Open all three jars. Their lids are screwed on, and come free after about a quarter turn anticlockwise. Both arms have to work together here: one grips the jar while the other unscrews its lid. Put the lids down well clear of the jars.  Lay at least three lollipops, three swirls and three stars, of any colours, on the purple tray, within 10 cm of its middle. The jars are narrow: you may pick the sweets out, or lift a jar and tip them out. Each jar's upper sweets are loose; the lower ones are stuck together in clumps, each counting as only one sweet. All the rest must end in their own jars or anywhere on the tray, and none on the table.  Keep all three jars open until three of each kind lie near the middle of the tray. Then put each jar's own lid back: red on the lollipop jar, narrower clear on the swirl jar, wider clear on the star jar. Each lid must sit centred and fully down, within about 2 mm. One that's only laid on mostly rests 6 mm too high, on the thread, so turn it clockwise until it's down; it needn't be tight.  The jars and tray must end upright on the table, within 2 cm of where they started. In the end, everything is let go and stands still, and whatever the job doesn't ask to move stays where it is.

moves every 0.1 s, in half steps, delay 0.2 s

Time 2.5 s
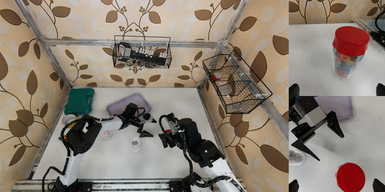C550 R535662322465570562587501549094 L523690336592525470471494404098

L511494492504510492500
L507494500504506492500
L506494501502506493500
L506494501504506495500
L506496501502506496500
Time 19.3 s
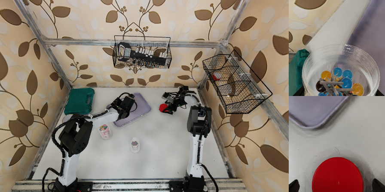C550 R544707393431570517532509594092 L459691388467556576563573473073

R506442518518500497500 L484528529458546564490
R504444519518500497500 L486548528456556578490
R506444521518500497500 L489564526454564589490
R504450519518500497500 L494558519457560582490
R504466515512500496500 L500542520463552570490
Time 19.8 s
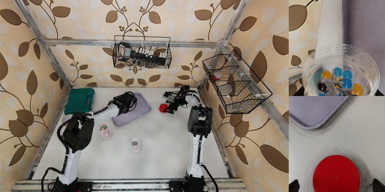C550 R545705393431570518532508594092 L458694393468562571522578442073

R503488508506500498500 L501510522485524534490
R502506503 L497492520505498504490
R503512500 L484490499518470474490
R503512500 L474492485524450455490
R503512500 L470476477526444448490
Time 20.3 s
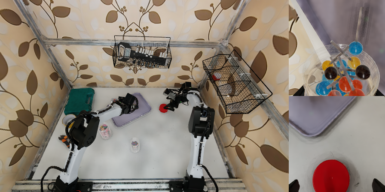C550 R545698395431569522532501595092 L460701395468564569491571430073

R503512500 L472452476527446450490
R501510502 L476430481528456457490
R500510500 L481418484530462463490
R500510500 L483436488522474476490
R500510500 L484460489514482489490
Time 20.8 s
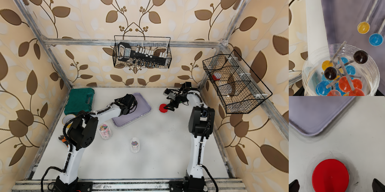C550 R546698395432569523532501595092 L458700393467565568527576441073

R499510498 L483480490506488498490
R499510498 L484484492504492502490
R499510498 L484482492505492504490
R499510498 L484482492504494505490
R500508497 L485480494504494505490
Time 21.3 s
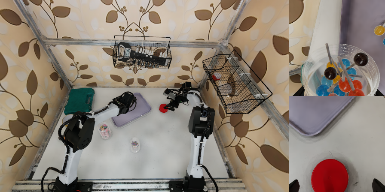C550 R546698395432569523532500595092 L458695392468564570538576448073

R500506497 L488480497502496503490
L494482499
L497488500
hold
hold
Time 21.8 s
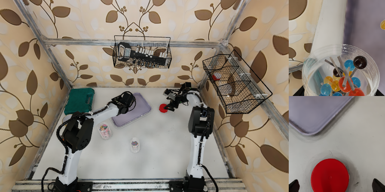C550 R546699395432570522532501595092 L456693391465563570538577450073

hold
hold
hold
L503506508496508508490
L502512513490516517490
L506526518483528530490
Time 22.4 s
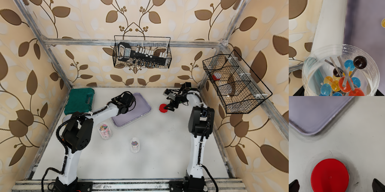C550 R546699395432570522532501595092 L456693391465563569538577449073

L511540524478538541490
L510556523467550557490
L507572520460560570490
L510564523460556567490
L515544526466552558490
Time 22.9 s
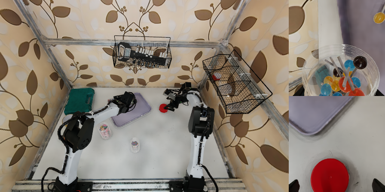C550 R546699395432570522532501595092 L457694393465562570511577437073

L516526528486524525490
L511522522500502497490
L497534502512474469490
L485542486517456450490
L482526479523446440490
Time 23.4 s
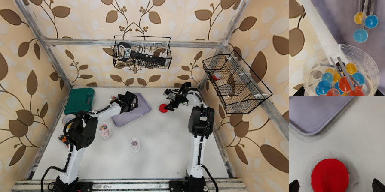C550 R546699395432570522532501595092 L459695396465562571484570431073

L480502473523444438490
L486470481527454445490
L490450483527464452490
L494462489519476468490
L497488492511486482490
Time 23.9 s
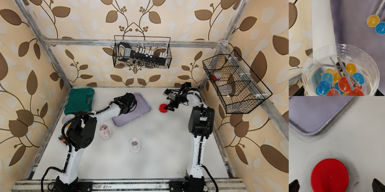C550 R546699395432570522532501595092 L457696392464563569525577442073

L499510496504492492490
L499518496
L498516497
L498516497
L498516497
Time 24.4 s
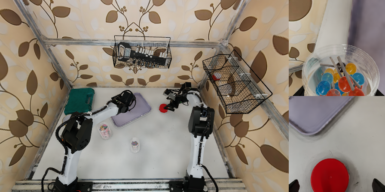C550 R546699395432570522532501595092 L456691392465562570538578450073

L500510500
L501506502
L502504503
L501506502
L501506502
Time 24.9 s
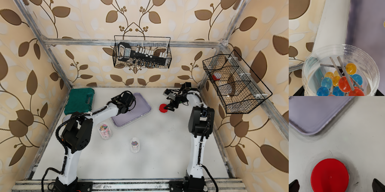C550 R546699395432570522532501595092 L456692391465562570539578451073

L500506500
L500508500
L500508500
L500508500
L500508500
L500506500
L500496500510490487490
L500486503524478475490
L499476498542462459490
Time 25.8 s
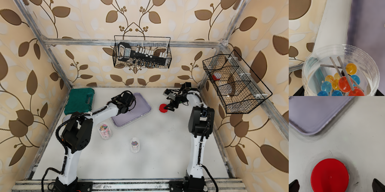C550 R546699395432570522532501595092 L456692392465562570539578451073

L500460493557452445490
L513450490565452434490
L527436490569456426490
L575424477546488418490
L613418461525520416490
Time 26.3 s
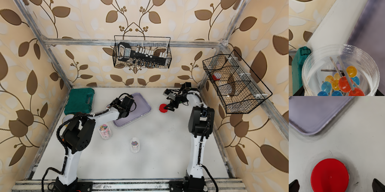C550 R546699395432570522532501595092 L455696389461555574564574478073

L643414438503554420490
L662416427489576426490
L663432418481590437490
L660450413475598446490
L652468407474604455490
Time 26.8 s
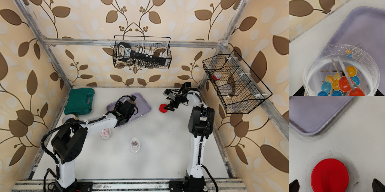C550 R546699395432570522532501595092 L477687378504561579585540465073

L649474402473610458490
L644470395478612457490
L640462393481612454490
L636460391485612449490
L633462391484610445490
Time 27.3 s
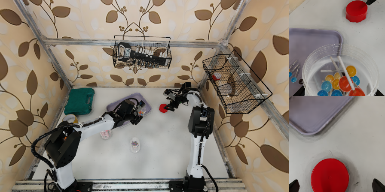C550 R546699395432570522532501595092 L500688362557567548556511418073

L632462392486610441490
L625456390487608440490
L624446382493610433490
L622438376497610430490
L618444367502608429490
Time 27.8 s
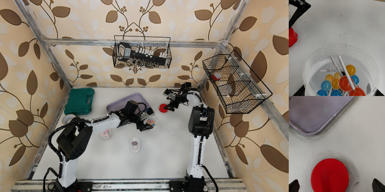C550 R546699395432570522532501595092 L519691348584553503509491401073

L608452364503604430490
L581472385504584442490
L556488408504566452490
L522498439502544466490
L504502462500530477490
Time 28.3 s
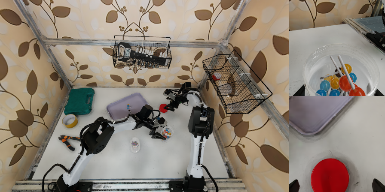C550 R546699395432570522532501595092 L542693329586526456456495410073

L492504476498520484490
L490518480496516491490
L488518481494514495490
L490516483493512498490
L488518484492510499526
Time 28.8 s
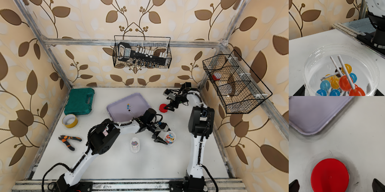C550 R546699395432570522532501595092 L545695324583518447445503416073

L488518484493510500526
L488516484491510502519
L488512484491510502500
L489508486491510502500
L492504489493508500500
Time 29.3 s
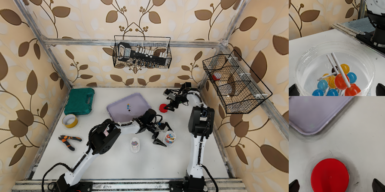C550 R546699395432570522532501595092 L545697323582517446444502417097

L482490516498492501500
L474476542502478503500
R492496493495506496500 L437466562498458514500
R484490485492512493500 L410438577497442522500
R457470452487520490500 L431360571500438517500
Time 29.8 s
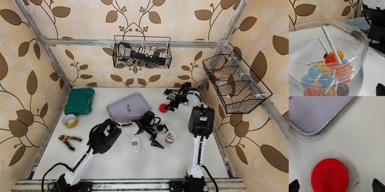C550 R546699395432570522532502595092 L540702323582518445445494416097

R431434431489524486500 L467302562504442509500
R408398416498524484500 L455308523504456499500
R401386417505526486500 L418350484498470497500
R407400412506532488494 L380420462492476496493
R413418410506536491494 L368454466495478494493
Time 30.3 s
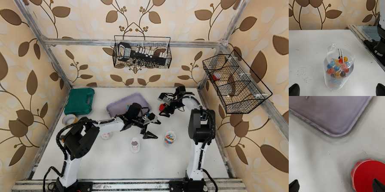C550 R532694375439577517541513590092 L524677328592525471473487405097

R416430408508538494492 L362470473509474486492
R418430409512540496495 L366468470524474479495
R420430410517540500494 L374488472539474479500
R420432413521540504500 L380508477547474480500
R420440410526538511500 L403536487543480488500
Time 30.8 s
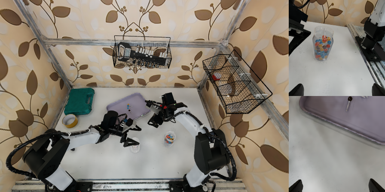C550 R515685351446581522552511585082 L497679320596524484488482402086

R419444411529538516500 L424552495537484493500
R425454413530530517500 L455536506528490494500
R432458419531524522500 L472532509518492497500
R453470443526518518500 L488506511518496497500
R467478459521514514500 L496490511516498495500
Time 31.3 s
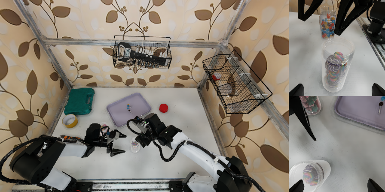C550 R498680323447578533558504582080 L478692315597523498500491400086

R479472496516514515500 L500482510516498495500
R488468514515514514500 L499484508512498496500
R488462521515512516500 L499486508510498497500
R487460520514510515500 L498488507509498498500
R488462517514508515500 L498488507508498497500
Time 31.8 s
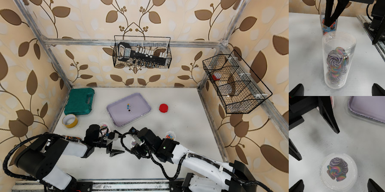C550 R494683313448576538559501581080 L478693315597522499500495400086

R488462517514508515500 L499490506506498498500
R488466514512506513500 L500490503
R490478510507504510500 L500492503
R495492506 L498496501
L500498500
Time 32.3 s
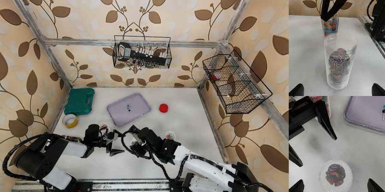C550 R493678315445571543562500579080 L478692316598521500501498400086

hold
R502504499
R502504499
R502504499
R502504499
R502504499
R502504499
R502504499
R502504499
R498508507500506500500 L510496507503496498500
R492512516502514503500 L521490514508492494500
R494524515501522502500 L538496514507492492500
